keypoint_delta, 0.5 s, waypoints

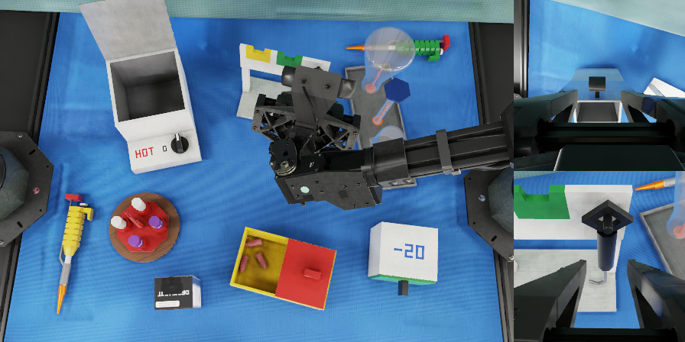R 93 667 313, 20 54 82, 97 0 -23, 28. L -200 568 455, 1 100 1, 98 -1 22, 49. Camera 819, 1 96 27, 100 -1 0

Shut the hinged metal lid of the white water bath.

R500500500496500501504500499 L498522499501501504492499502
